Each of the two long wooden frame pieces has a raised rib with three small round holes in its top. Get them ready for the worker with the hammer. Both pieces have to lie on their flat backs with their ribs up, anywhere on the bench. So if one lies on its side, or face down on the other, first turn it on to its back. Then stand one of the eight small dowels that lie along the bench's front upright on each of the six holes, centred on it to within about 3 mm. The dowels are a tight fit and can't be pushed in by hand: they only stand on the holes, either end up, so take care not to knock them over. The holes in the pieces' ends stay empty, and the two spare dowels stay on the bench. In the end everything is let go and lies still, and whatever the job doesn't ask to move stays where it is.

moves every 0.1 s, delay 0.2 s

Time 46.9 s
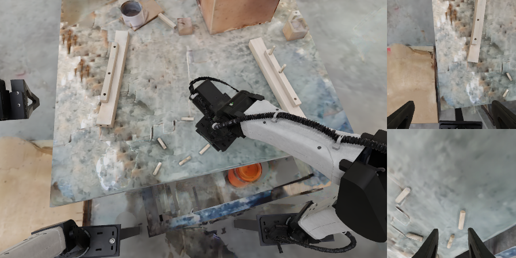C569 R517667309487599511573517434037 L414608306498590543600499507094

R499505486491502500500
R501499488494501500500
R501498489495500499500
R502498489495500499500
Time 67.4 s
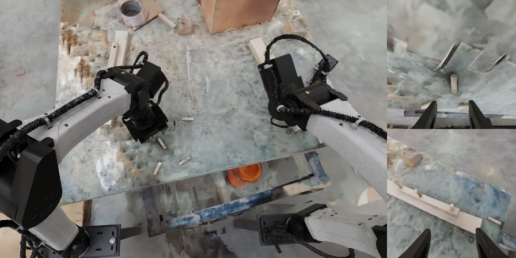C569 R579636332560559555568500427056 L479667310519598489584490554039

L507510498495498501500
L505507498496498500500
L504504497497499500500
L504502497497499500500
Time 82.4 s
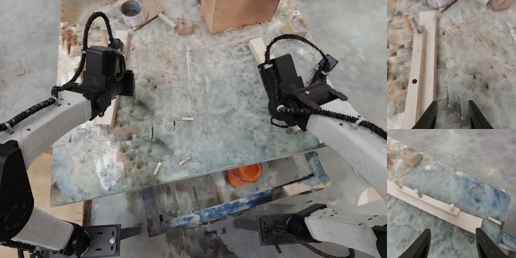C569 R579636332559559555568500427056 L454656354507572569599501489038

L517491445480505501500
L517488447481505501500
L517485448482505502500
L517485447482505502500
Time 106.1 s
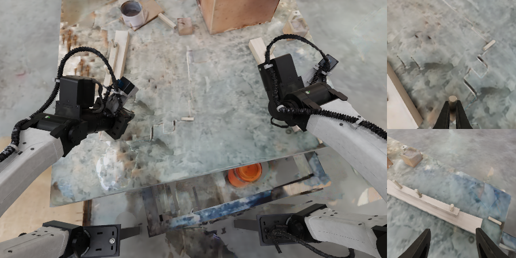C569 R579636332559559555568500427056 L461654323545575548576495436008

L484461541533500484500
L487466534529501486500
L482467536529500486500
L480464537531500485500
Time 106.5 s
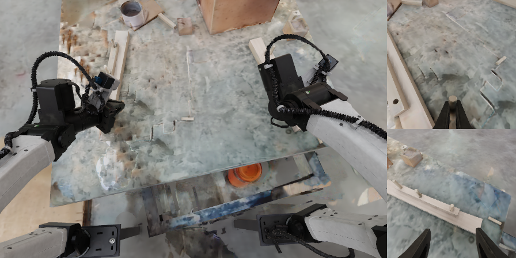C569 R579636332559559555568500427056 L453653330551560562579495439008

L484464531528500488500
L481464530530499487500
L484460528532499488500
L486462524529500489500
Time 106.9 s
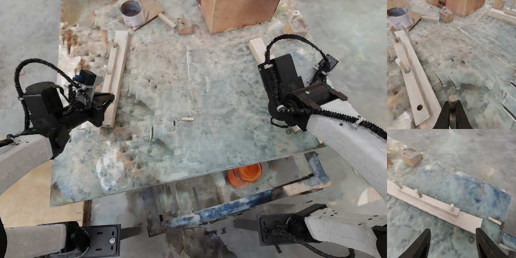C569 R579636332559559555568500427056 L446654338553545572582494443008

L487462518529499490500
L491457515531499490500
L492465509527500493500
L492471505522500496500
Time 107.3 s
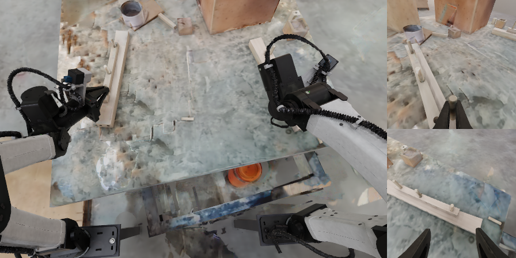C569 R579636332559559555568500427056 L441654344554530578583493445008

L493471502519501499500
L495473501517501500500
L495479500515502500500
L495483499513502500500
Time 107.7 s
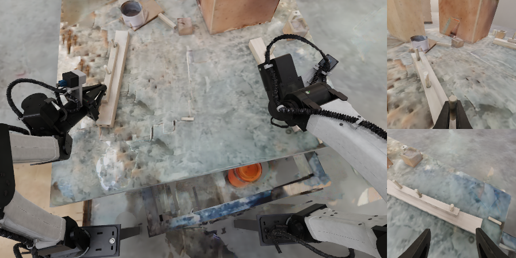C569 R579636332559559555568500427056 L439653346554518583584495446008

L495485499512502500500
L495484498511501501500
L496482498511501501500
L497480499511501501500
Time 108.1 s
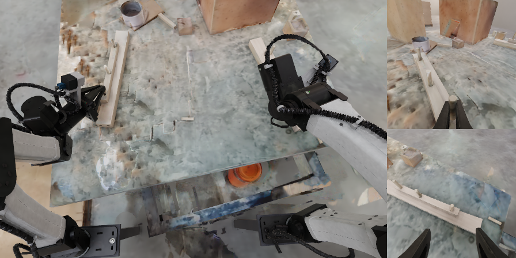C569 R579636332559559555568500427056 L438655346554516583584495446008

L498480499511501501500
L499480499511501501500
L499480499511501501500
L498480500510501501500
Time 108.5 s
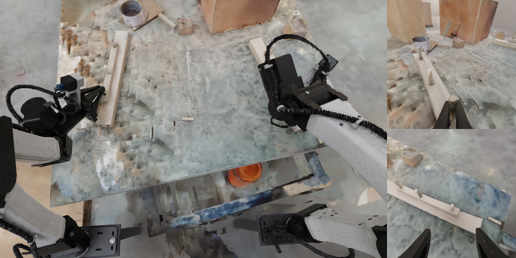C569 R579636332559559555568500427056 L437656346554515583584496446008

L498481500509501501500
L499484500508501501500
L500487500507501501500
L500490500505501501500
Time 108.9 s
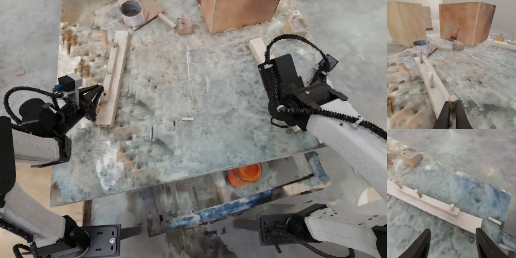C569 R579636332559559555568500427056 L437653345554512583584498446008

L500494501
L500497501
hold
hold
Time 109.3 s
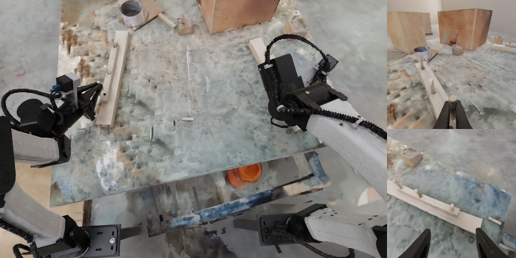C569 R579636332559559555568500427056 L437651345555508583583501445008

hold
L498506500
L496511500
L496512500
L497516500
L500514500
L500512500
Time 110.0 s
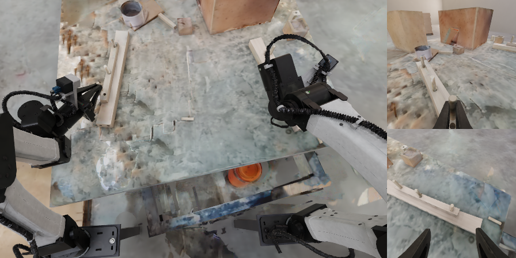C569 R579636332559559555568500427056 L436653345555508583583501445008

L500511500
L500510500
L500511500
L500511500
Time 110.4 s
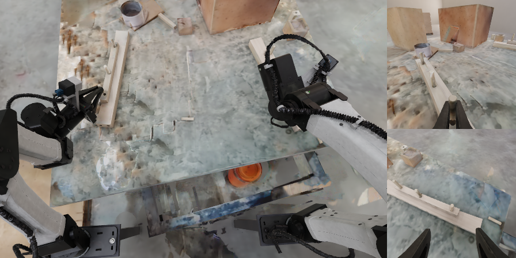C569 R579636332559559555568500427056 L436656345555508583583501445008

L500511500
L500508500
L500506500
L500504500
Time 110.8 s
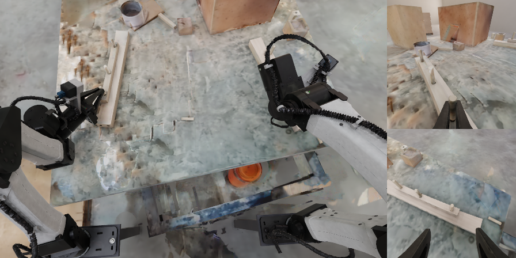C569 R579636332559559555568500427056 L436658345555508583583501445008

L500504500
L500504500
L500503500
L500502500
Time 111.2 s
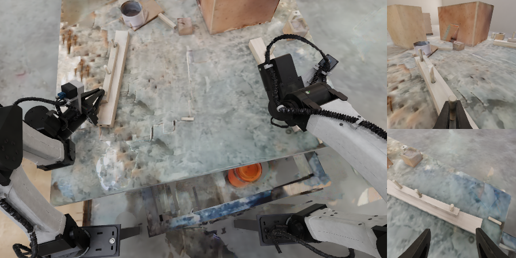C569 R579636332559559555568500427056 L436659345555508583583502445008

L500502500
hold
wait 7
L500502500499500500539
L500502500499500500539
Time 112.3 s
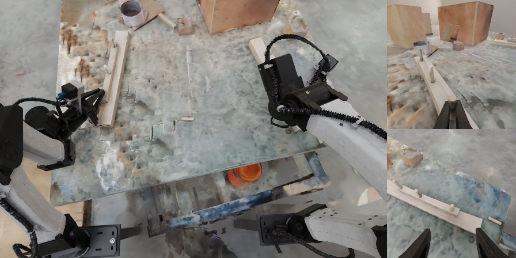C569 R579636332559559555568500427056 L436659345555507583583502445008

L500501500499500500521
hold
hold
hold
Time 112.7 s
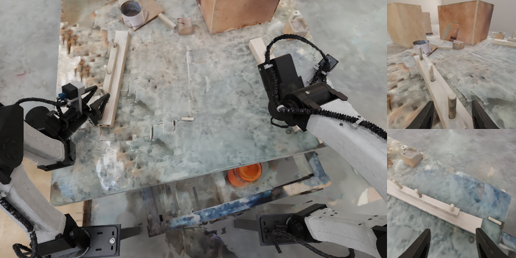C569 R579636332559559555568500427056 L436660345555508583583501445046

L497488496501500500510
L494478492502500500510
L491460487502500501506
L490444482503500501500
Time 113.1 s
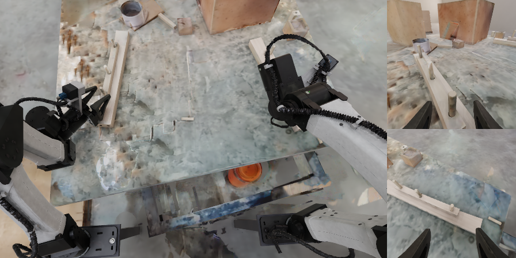C569 R579636332559559555568500427056 L436661345555509583583500445051

L495439485
L500446489
L503467492492500501500
L501479495487498503500
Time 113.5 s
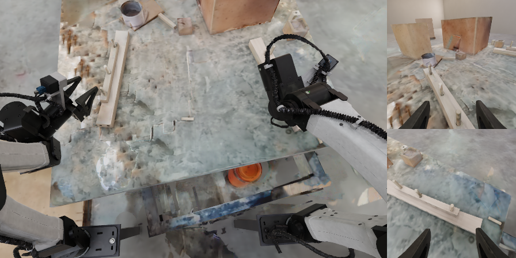C569 R579636332559559555568500427056 L432642341554504584584506446056

L497490494483496507500
L494499492480495510500
L491507489478495511500
L491512487478496511500
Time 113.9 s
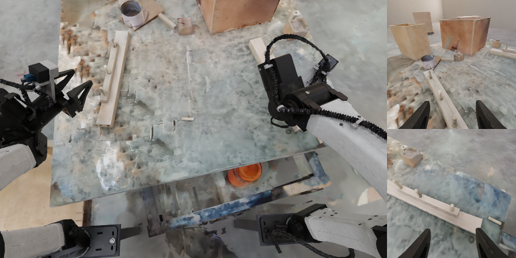C569 R579636332559559555568500427056 L432633340554511583584505445056

L491513486480496510500
L491510486482497509500
L491506487484498510500
L491501487486499510500
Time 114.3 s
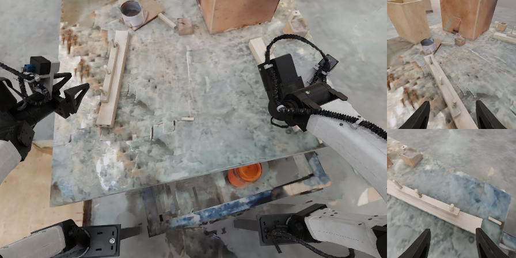C569 R579636332559559555568500427056 L430634337550534580584502447056

L493498489490500508500
L495499489489501508500
L496499490487502509500
L496497493491501507500
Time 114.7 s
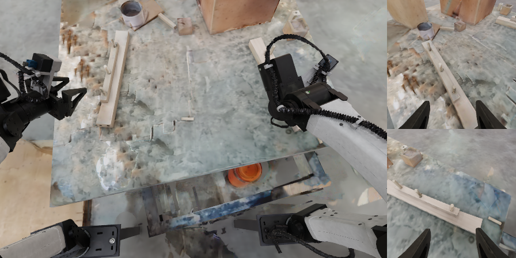C569 R579636332559559555568500427056 L428636335547548574584500446056

L498501495493500505500
L500508494494500502500
L500505497496500502500
hold
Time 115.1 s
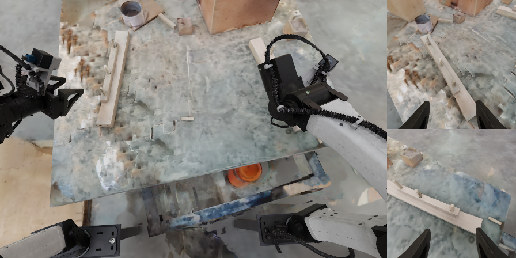C569 R579636332559559555568500427056 L427634333545555570583502444056

hold
L499498501
L499497501
hold
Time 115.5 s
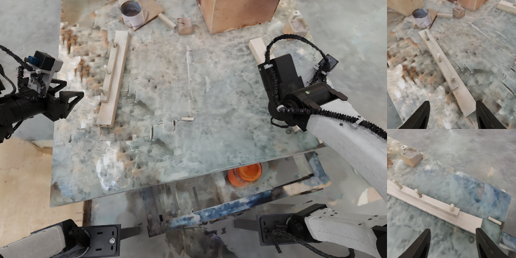C569 R579636332559559555568500427056 L427636332545558568583500445056

hold
hold
hold
hold
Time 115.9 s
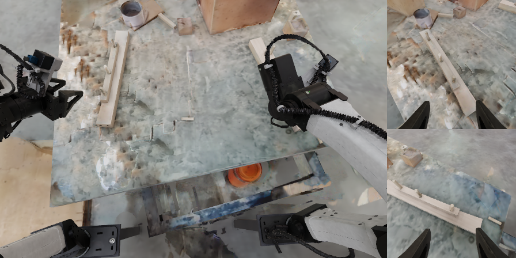C569 R579636332559559555568500427056 L427635332544559568583501445056

hold
hold
hold
hold
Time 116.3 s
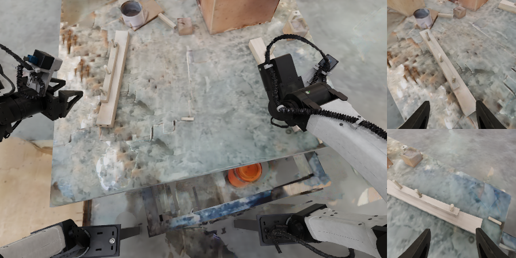C569 R579636332559559555568500427056 L427635332544559568583501445056

hold
hold
hold
hold
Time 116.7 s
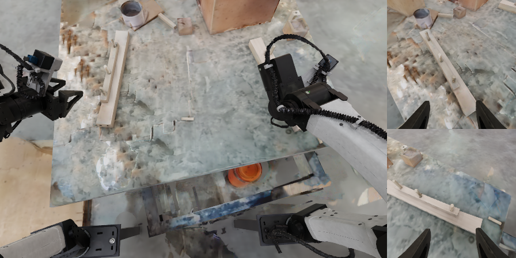C569 R579636332559559555568500427056 L427635332544559568583501445056

hold
hold
hold
hold
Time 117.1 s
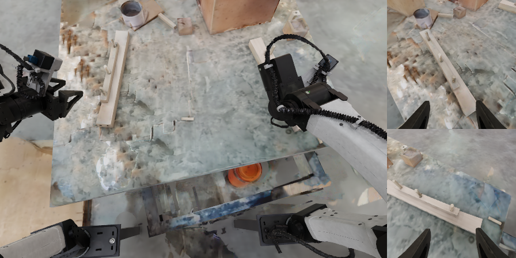C569 R579636332559559555568500427056 L427635332544559568583501445056

done
